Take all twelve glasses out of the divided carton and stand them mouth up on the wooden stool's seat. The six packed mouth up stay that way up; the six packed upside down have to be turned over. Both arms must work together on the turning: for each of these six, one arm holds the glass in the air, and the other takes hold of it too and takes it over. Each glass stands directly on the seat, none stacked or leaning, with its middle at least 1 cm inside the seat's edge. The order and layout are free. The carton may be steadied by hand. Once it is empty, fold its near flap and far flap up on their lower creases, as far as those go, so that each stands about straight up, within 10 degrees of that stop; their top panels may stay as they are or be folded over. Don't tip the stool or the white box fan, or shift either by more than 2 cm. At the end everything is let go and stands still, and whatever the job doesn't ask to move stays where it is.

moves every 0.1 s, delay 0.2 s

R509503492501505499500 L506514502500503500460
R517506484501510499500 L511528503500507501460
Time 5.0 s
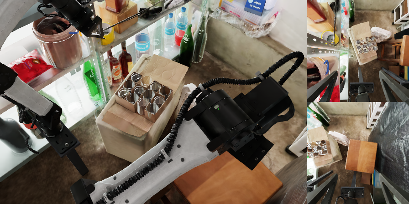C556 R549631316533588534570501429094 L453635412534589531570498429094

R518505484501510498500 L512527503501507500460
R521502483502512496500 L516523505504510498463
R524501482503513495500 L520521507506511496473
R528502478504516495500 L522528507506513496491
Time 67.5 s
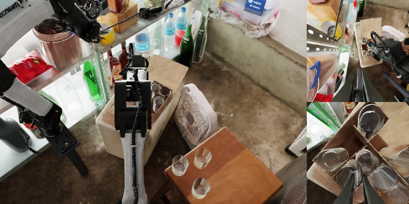C556 R482724409491595529597502525019 L451653418523591534581501442018

R503504500499504499500
R503504500499504499500
R503503499499503499500
R502502499
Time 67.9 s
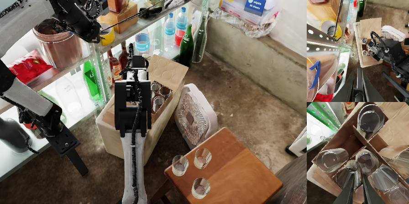C556 R482724410491595529597502524019 L451653418523591534581501442018

R502501499
R501500499499501499482
R501500499499500500482
R500500499499500500495
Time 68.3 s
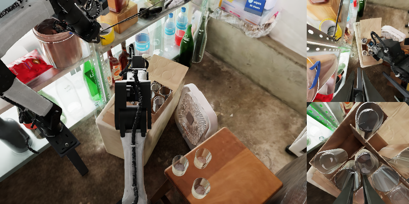C556 R483725410492595529598502522012 L451653418523591534581501442018

hold
hold
hold
R499491500
R499481501
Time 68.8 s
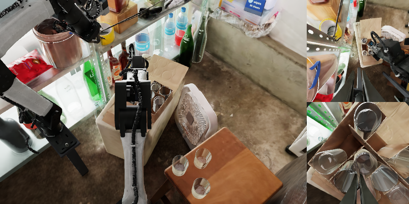C556 R483725410492595529598502521006 L451653418523591534581501442018

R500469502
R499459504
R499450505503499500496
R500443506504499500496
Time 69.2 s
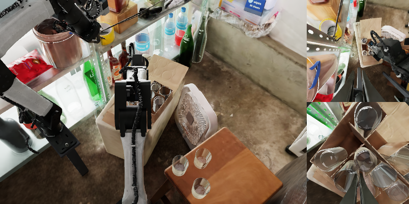C556 R483723409492596525598502521006 L451653418523591534581501442018

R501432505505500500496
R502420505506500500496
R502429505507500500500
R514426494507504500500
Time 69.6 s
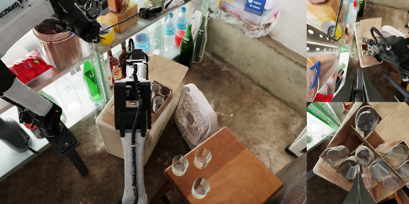C556 R483717409492597522598503521000 L451653418523591534581501442018

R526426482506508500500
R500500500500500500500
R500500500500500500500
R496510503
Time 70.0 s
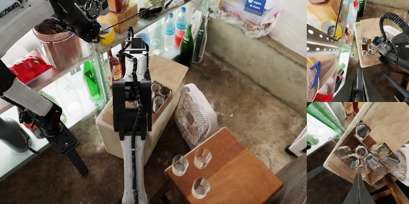C556 R484703408493597525598502519000 L451653418523591534581501442018

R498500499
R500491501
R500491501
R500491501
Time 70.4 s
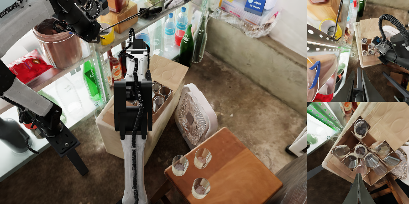C556 R485706408493597522598503519000 L451653418523591534581501442018

R498501504505499500518
R496509507507498500518
R495513510509497501513
R495505515511497501500
R495501518511498501500
R496499516509498501500
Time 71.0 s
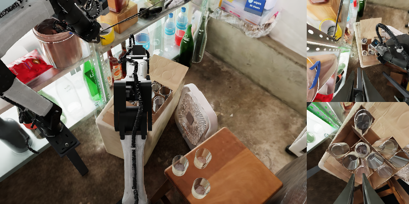C556 R484713406493597522598503519018 L451653418523591534581501442018

R496500514508498501500
R497504510506498501500
R497507507505498500500
R497508507504498500500
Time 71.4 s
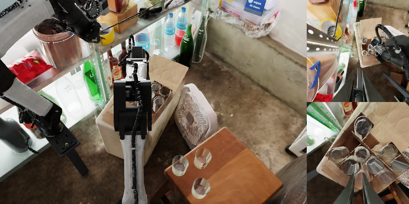C556 R484714408493596527598502520018 L451653418523591534581501442018

R496509507504498501500
R497508507503498500500
R498509505503498500500
R498508504
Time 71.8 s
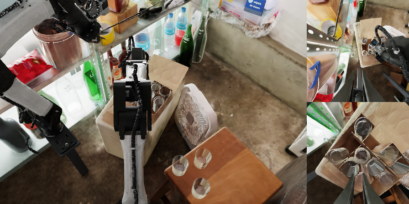C556 R483715409493596529598501520018 L451653418523591534581501442018

R498507504
R498506504
R498506504
R498506502
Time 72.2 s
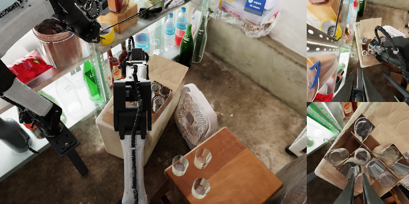C556 R483715410493595529598501520018 L451653418523591534581501442018

R499505501
R499502501
hold
hold
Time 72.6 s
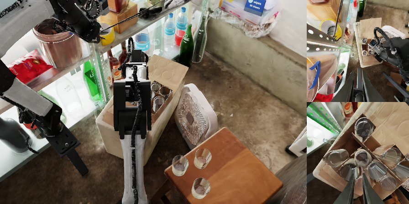C556 R483717410493595530598501521018 L451653418523591534581501442018

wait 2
R499504499498500501500
R499510498497500502500
R499509498497500502500
R499508500
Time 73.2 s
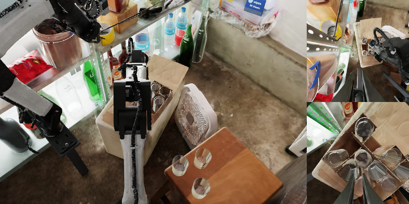C556 R483718410493595530598501522018 L451653418523591534581501442018

R499503502
R499502503
R500503504
R500505504
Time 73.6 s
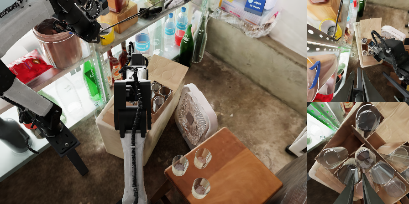C556 R483722409492596527598502522018 L451653418523591534581501442018

R500507503
R500506502
R500503502
hold
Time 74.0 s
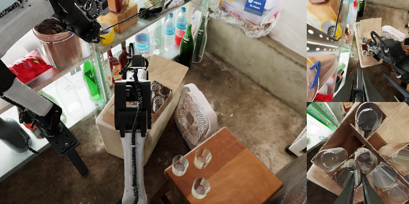C556 R483724409492596527598502522018 L451653418523591534581501442018

hold
hold
hold
R500500500500500501483
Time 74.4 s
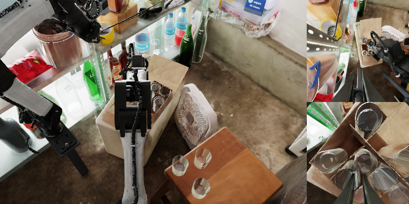C556 R483725410492596528598502522018 L451653418523591534581501442018

R500500500500500500483
R501500500500500500495
hold
hold
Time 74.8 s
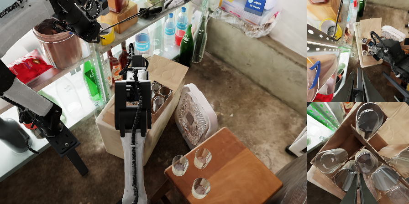C556 R482725410491596528598502522005 L451653418523591534581501442018

hold
R500491501
R500481502
R500469502
R500458503
R500448504
R501440504
R502430501
R503421499503501500496
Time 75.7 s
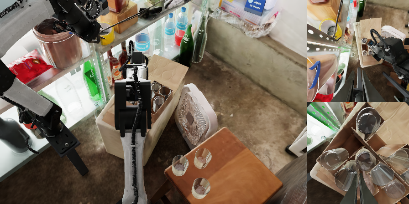C556 R482721410491596526598503522005 L451653418523591534581501442018

R502427500504501500496
R513422491505504500496
R526420480504508500496
R525433480503508500496
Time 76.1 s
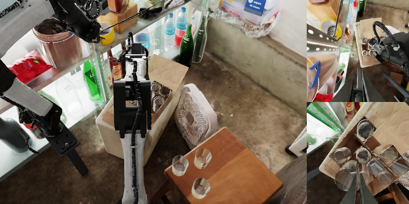C556 R482711410491596525598503522005 L451653418523591534581501442018

R531443476503511500496
R531456473502512500496
R533463466500514500496
R527464476502512500496
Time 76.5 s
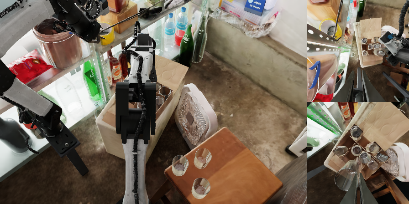C556 R490697406493596528599503516005 L451653418523591534581501442018

R530462477503513499496
R532462476504514499496
R537464470503515498496
R531466477504513498496
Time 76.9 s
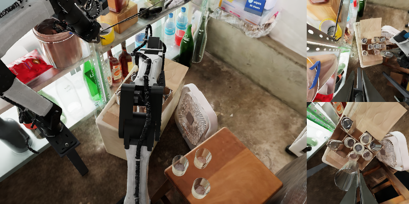C556 R498695398494597525600504507005 L451653418523591534581501442018

R533467479505514497496
R534469477505514497496
R538470473505516497496
R533469481506513497496
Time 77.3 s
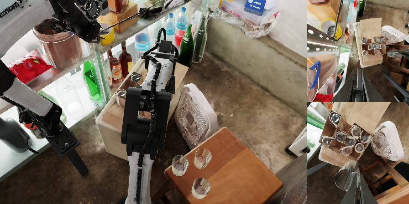C556 R507692390496597524600505496005 L451653418523591534581501442018

R535468482507514496496
R535469481507514496496
R538471475506515496496
R533472480506513496496
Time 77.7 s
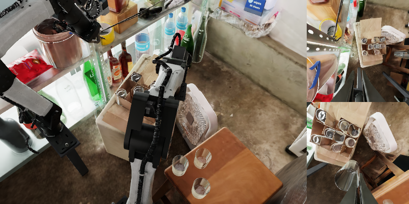C556 R517691383499597524599505485005 L451653418523591534581501442018

R534472481506514495496
R534472479506514495496
R538472475505515495496
R533472479505513495496
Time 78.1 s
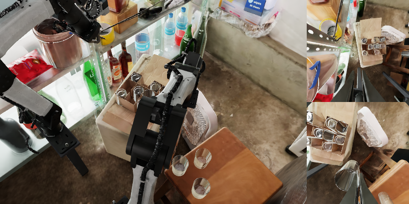C556 R526690376502597524596505474005 L451653418523591534581501442018

R533472479505514495496
R533474476505514495496
R537475471504515496496
R531475476504513495496
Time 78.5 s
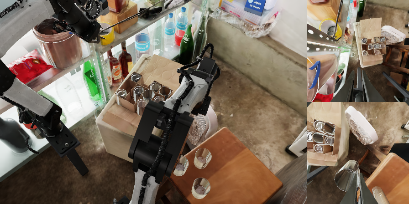C556 R536688370505597524593504463005 L451653418523591534581501442018

R532474477504513495496
R531474475504513495496
R535474471504514495496
R529475475504513495496
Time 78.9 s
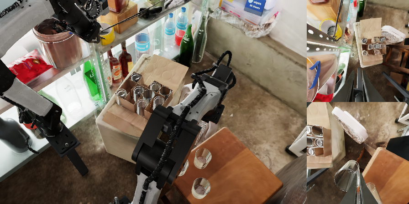C556 R546688363508597523588504453005 L451653418523591534581501442018

R529475474503513495496
R529476474503513496496
R534475470502514496496
R529475475502512495496
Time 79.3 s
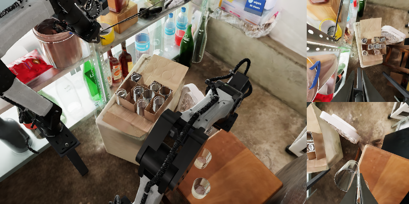C556 R556687356511597522582504443005 L451653418523591534581501442018

R529474475502512495496
R530473476502512495496
R536473473502514495496
R531475477502512496496
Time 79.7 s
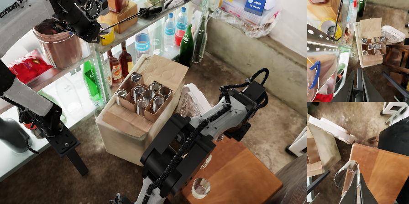C556 R564687348514597521575504434005 L451653418523591534581501442018

R530481475501512497496
R529487474499512498496
R530491473499513499496
R532496472499514499496
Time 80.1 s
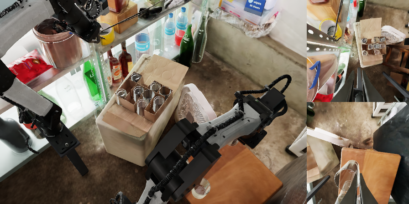C556 R575683341519596522568503427005 L451653418523591534581501442018

R530499473499513499496
R521496481499510499496
R515501489499508498496
R511502494500506497496
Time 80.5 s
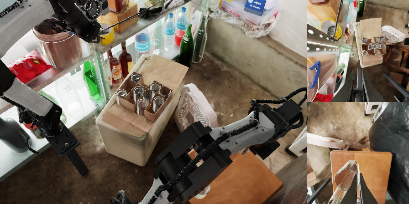C556 R583686333520596519560503420005 L451653418523591534581501442018

R510505495500505496496
R509506495500505496496
R507508494499505497496
R507507494499505497496
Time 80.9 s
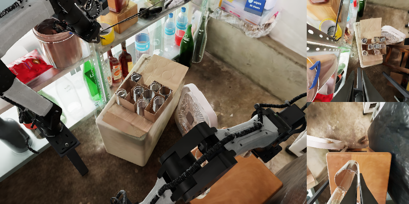C556 R585689332520596519558503419005 L451653418523591534581501442018

R507505494500505497496
R507504494500505497496
R507504494500505497496
R507505494499505497496
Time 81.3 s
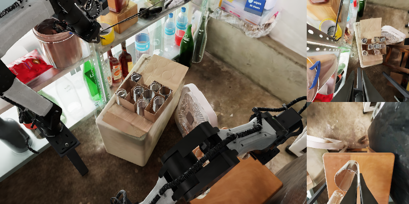C556 R585692332520596518558504419005 L451653418523591534581501442018

R506504495499505497496
R506501495499505497496
R506498495500505497496
R505496495500504497496
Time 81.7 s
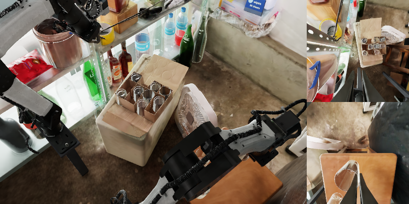C556 R585695332520596519558504418005 L451653418523591534581501442018

R505496495500504497496
R506496495499505497496
R506496495499505497496
R505496495500504497496
R505497496500503497496
R505496496499502497496
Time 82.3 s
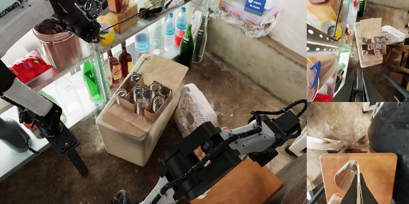C556 R585695332520596519557504418005 L451653418523591534581501442018

R505496496499502498496
R505496496
R505497497
R505497497
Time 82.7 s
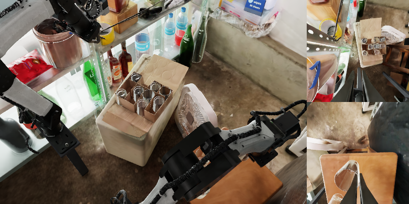C556 R585695332521596519556504417005 L451653418523591534581501442018

R502497499
R495498503
R494498505501498502496
R494500505501498502496
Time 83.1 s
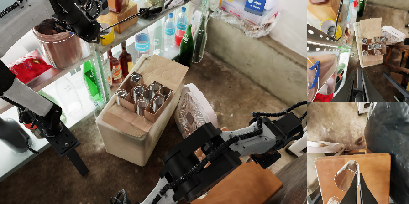C556 R588695329525596516553500415005 L451653418523591534581501442018

R494503505501498502496
R495505503
R495506503
R495506502501498502514
R495506502501498502514
R495506502501498502511
R495505503
R495505503
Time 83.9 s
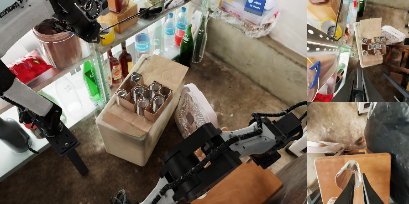C556 R588695329525595516553500415017 L451653418523591534581501442018

R495505503
R496487502
R498470503
R486457512500495501500
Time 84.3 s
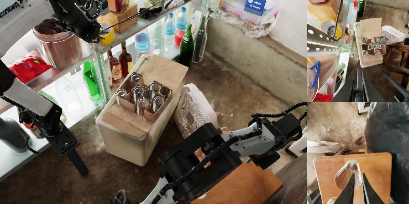C556 R588696329525596516553501415017 L451653418523591534581501442018

R475447522501490500500
R461458529500487501500
R455469530500485501500
R457479529500485501500
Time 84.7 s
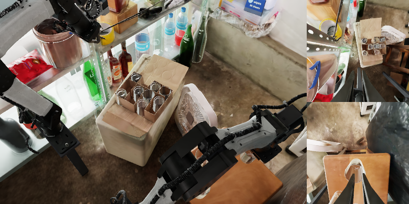C556 R585688334524596518557501418017 L451653418523591534581501442018

R469487517500490501500
R468493515499490502500
R465497516499489502500
R460497522499487501500
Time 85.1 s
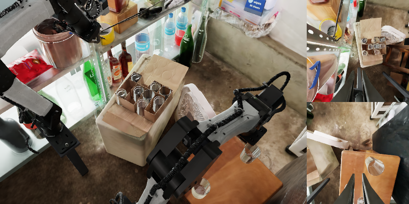C556 R575683344522595522567502426017 L451653418523591534581501442018

R467495518500488501500
R470493519501489499500
R471494520501489499500
R467496524501487499500
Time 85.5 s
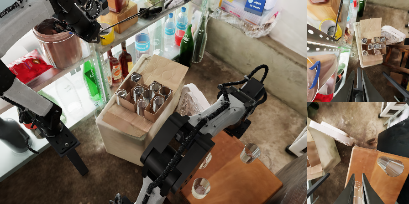C556 R564686351516596522575502434017 L451653418523591534581501442018

R474493522502489498500
R474495522502489498500
R473497523502489498500
R469498527502487498500
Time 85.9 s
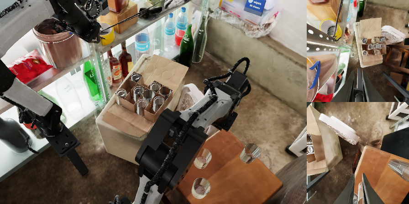C556 R555687358513596523582502443017 L451653418523591534581501442018

R475497522502489499500
R475500522502489499500
R474503523501489499500
R469506527501487499500
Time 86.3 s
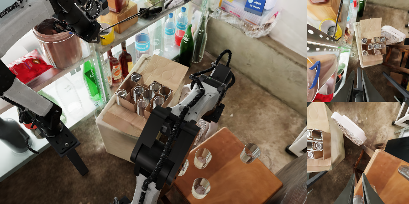C556 R546687365512596526588502453017 L451653418523591534581501442018

R473506523500489500500
R474509523499489500500
R475510525499489500500
R471509531500487500500
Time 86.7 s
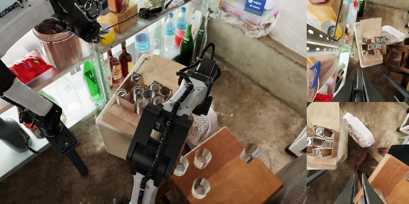C556 R536688372509596528593502463017 L451653418523591534581501442018

R477504528501489500500
R476502530502489499500
R475502531502488500500
R470504535502487500500
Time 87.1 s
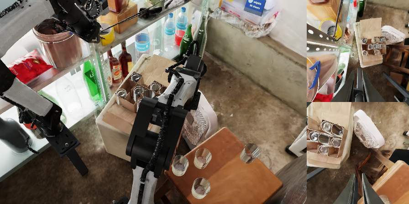C556 R528692378506596527596502472017 L451653418523591534581501442018

R475504528502489500500
R474505527501488500500
R473505529501488500500
R469506535501486500500
